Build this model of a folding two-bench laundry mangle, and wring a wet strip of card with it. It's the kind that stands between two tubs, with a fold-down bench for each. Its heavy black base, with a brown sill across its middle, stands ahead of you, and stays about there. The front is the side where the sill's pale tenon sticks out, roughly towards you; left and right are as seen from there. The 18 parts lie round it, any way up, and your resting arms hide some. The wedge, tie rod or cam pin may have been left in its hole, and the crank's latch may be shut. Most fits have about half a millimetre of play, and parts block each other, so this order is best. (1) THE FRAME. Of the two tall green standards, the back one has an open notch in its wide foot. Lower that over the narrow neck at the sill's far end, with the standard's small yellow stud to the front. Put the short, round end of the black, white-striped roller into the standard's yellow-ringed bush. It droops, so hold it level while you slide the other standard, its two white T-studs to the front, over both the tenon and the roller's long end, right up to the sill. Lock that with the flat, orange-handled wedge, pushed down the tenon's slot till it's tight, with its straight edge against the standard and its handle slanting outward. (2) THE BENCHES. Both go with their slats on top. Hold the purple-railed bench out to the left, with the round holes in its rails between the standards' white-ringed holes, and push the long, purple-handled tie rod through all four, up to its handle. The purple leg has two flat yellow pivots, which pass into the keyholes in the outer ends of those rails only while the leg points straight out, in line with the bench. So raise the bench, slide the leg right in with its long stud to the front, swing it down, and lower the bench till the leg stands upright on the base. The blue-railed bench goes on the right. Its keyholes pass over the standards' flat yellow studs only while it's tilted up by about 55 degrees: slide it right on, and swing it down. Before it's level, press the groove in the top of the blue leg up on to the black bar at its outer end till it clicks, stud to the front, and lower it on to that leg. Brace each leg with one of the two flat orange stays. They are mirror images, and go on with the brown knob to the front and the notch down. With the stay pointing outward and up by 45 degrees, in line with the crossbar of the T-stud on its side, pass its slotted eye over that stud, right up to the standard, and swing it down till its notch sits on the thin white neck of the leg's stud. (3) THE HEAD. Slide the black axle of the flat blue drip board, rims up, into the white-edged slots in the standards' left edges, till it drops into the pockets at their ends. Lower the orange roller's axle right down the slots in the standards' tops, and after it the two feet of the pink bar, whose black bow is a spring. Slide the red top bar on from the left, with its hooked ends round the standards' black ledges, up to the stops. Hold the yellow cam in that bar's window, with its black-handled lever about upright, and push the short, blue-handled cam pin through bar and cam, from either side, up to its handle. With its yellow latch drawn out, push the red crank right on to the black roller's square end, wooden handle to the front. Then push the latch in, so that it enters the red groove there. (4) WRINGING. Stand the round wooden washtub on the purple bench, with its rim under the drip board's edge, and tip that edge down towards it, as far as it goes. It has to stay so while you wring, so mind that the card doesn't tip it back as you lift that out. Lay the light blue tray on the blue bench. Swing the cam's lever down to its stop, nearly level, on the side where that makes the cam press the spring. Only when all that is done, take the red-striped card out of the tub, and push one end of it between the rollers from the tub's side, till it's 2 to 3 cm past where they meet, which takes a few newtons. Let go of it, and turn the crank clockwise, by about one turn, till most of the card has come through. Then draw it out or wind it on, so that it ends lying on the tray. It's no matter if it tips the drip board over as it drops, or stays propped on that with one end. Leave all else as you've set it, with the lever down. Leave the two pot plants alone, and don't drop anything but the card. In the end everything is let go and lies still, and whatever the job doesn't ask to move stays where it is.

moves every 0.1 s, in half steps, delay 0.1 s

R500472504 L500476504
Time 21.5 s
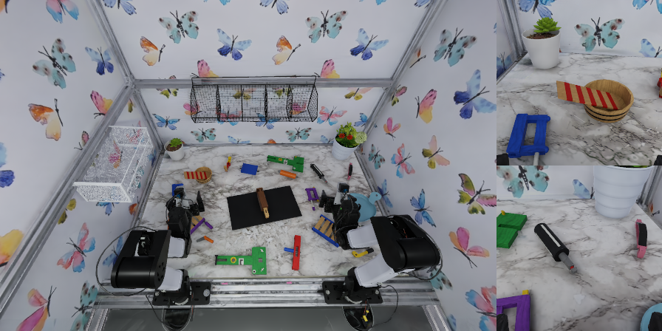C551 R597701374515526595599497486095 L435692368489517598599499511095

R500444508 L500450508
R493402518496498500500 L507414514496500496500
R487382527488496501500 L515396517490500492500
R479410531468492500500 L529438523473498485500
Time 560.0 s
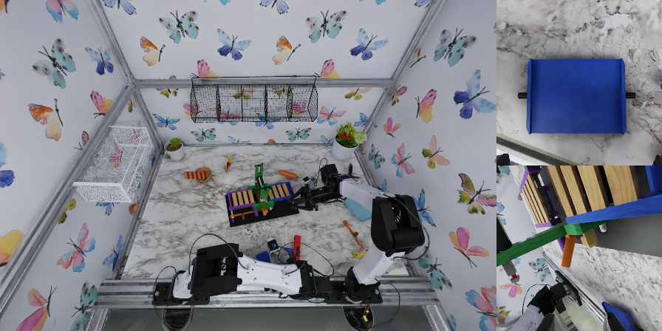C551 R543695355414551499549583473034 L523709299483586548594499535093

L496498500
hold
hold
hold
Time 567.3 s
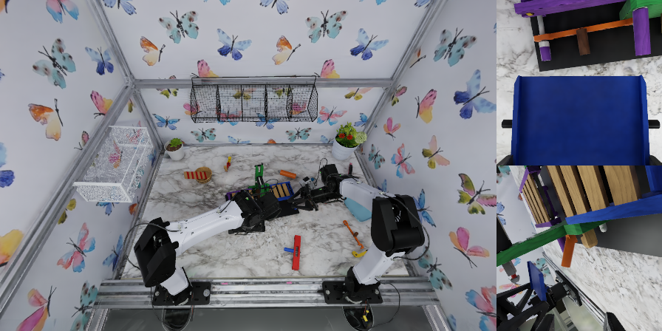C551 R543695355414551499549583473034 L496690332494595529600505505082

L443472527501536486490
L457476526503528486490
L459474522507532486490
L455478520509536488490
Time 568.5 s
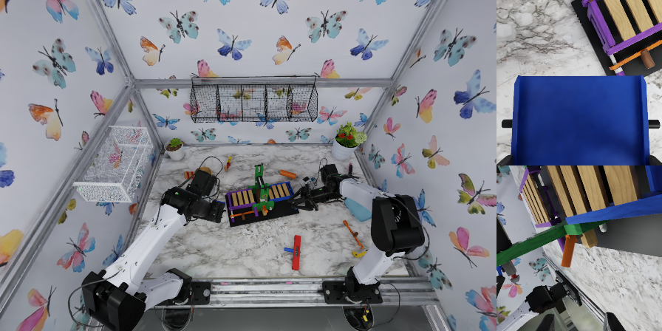C551 R543695355414551499549583473034 L464677341512592538596500471082

L526492547514560497490
L555500555510564496490
L569498565508566494490
L575494572512566491490
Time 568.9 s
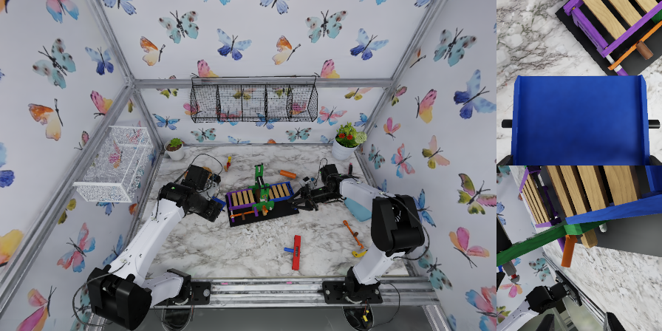C551 R543695355414551499549583473034 L465679345519593533586501448082

L577494572513566489490
L577498568515566487490
L579502568515566485490
L579508566515564483490
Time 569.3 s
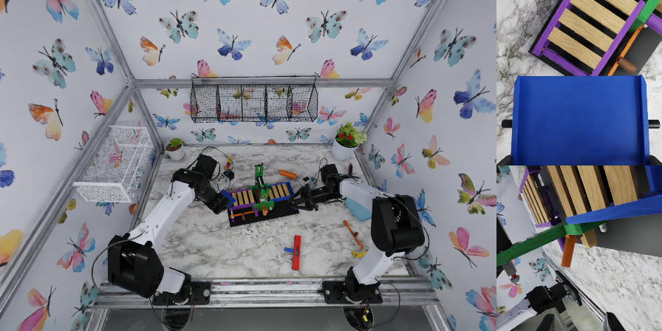C551 R543695355414551499549583473034 L473682354527593524567499426082

L581512564515564483490
L581516562515564481490
L579518560515560481490
L562508545513546481490
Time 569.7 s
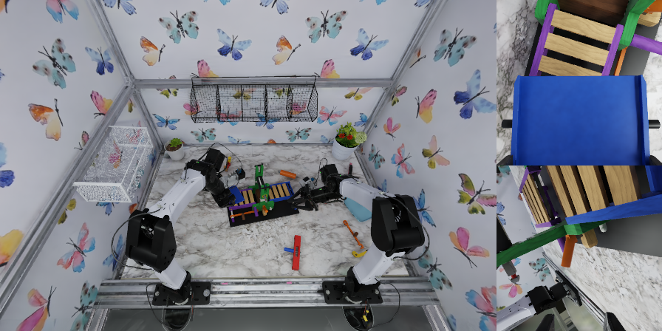C551 R543695355414551499549583473034 L482687362535592515545497411082

L556506539513538481490
L552504535511532482490
L552506537511530482490
L547506530509524484490
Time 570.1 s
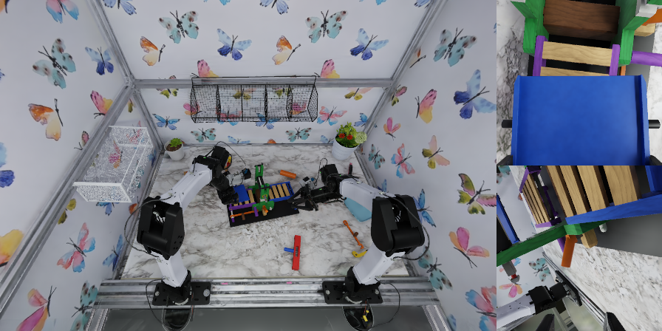C551 R543695355414551499549583473035 L486690366540591510531497405082

L543500522509518484490
L543492518509512484490
L545488518509510484490
L547490518509508484490
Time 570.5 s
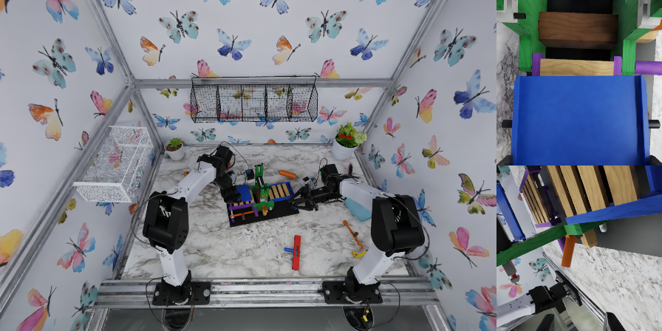C551 R543695355414551499549583473035 L490693368541591507523497403082

L545492518507508486490
L543492518505506486490
L539492520505504486490
L531492515505504486490
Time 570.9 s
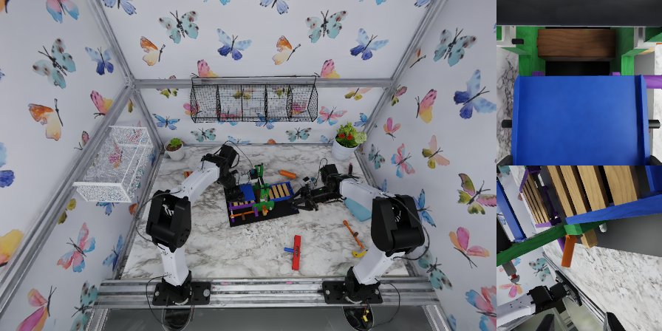C551 R543695355414551499549583473035 L493693369542590507521498402082

L527492511505502486490
L525490511505502486490
L525492511505502488490
L524492511505504488490
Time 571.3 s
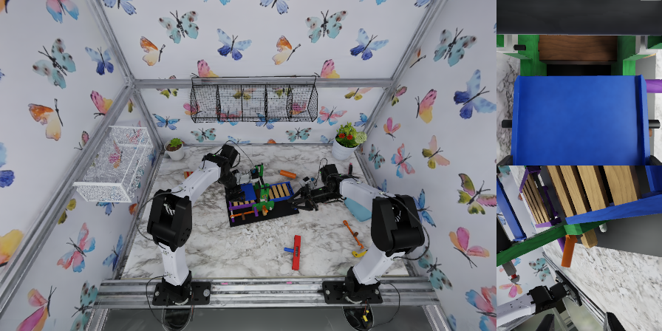C551 R543695355414551499549583473035 L494693369542590508521499402082

L524492511505504488490
L522492511505502488490
L516494509502502492490
L510496504502502494490
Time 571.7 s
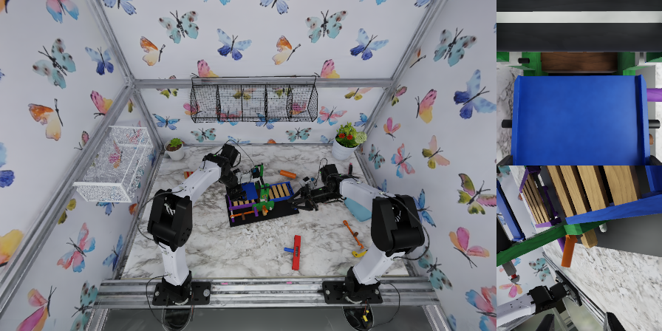C551 R543695355414551499549583473035 L496692370545589509520499402082

L504498502
hold
hold
L498502498
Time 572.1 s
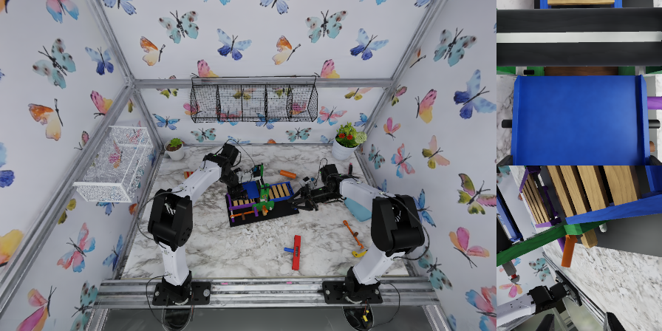C551 R543695355414551499549583473035 L497691371548587509519500402082

L496502498
L496502498
L496502498
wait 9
L508502500
L518502503
L516502503
L520502507
L522498509
L526498509
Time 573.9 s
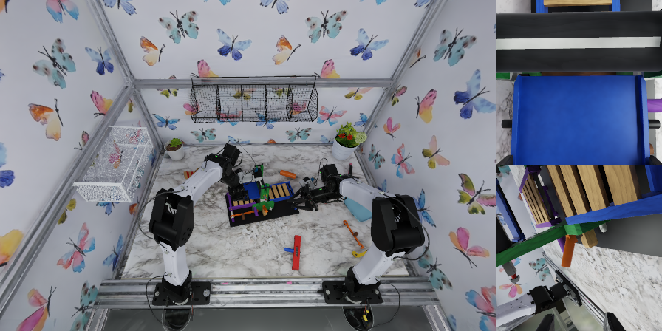C551 R543695355414551499549583473035 L499692371547588508519499402082

L530496509
L532494509
L532494509
L524494507
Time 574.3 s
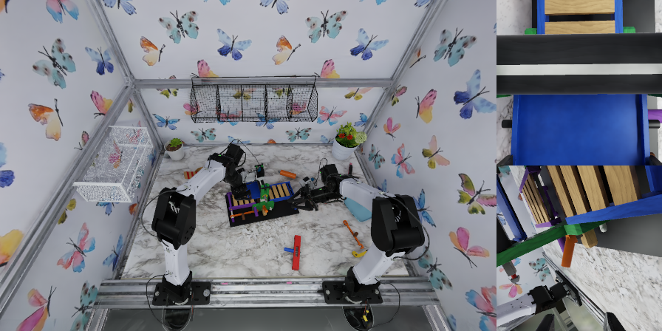C551 R543695355414551499549583473035 L501692372547588509519500402082

L516494505
L512494505
L512494505
L512494505
L512496505
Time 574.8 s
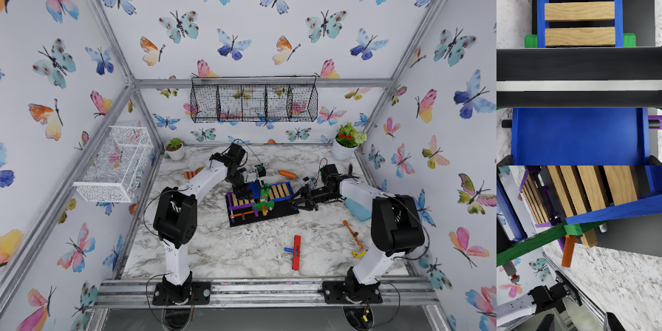C551 R543695355414551499549583473035 L503692372547588509519500402082

L510496502
L504498502
hold
hold
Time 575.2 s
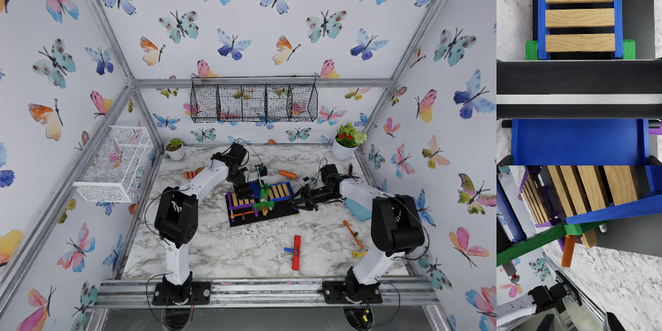C551 R543695355414551499549583473035 L504692372547588509519500402082

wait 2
L502500502500500496490
L506498500
L506498500
L504500500
hold
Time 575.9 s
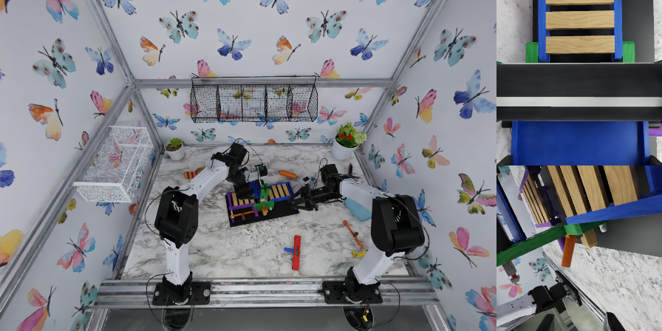C551 R543695355414551499549583473035 L504692372547588509519499402082

hold
L510500502500500494490
L516502503502500492490
L516502503502500490490
L510506500502500494490
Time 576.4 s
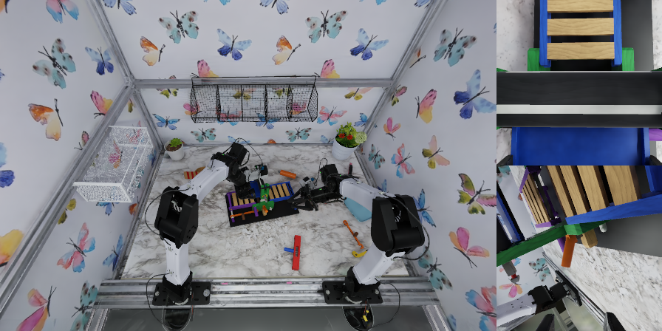C551 R543695355414551499549583473035 L505691373550586509519499402082

L506506498
L504504498
L502504498
L502504498
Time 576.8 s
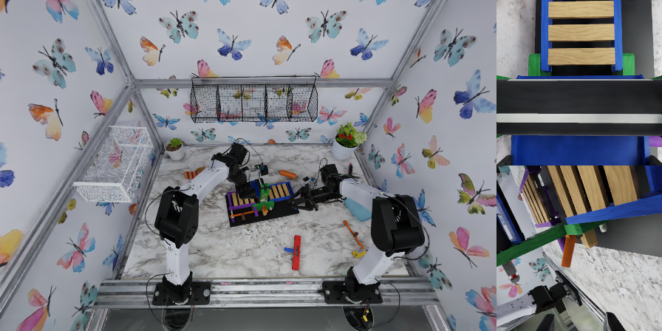C551 R543695355414551499549583473035 L506691373551586510519499402082

L502504498
hold
L496502498
L496502496
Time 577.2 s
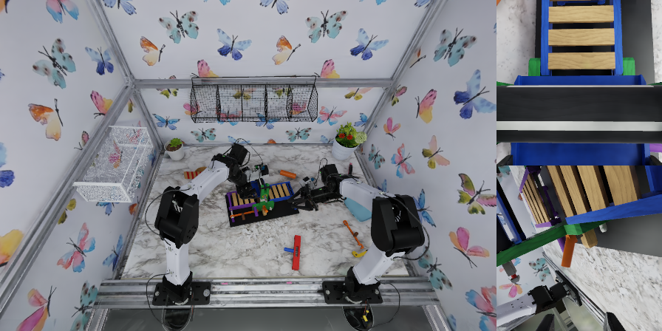C551 R543695355414551499549583473035 L507692373552585510519500402082

L494502496
L494502496
L494502496
L494502498
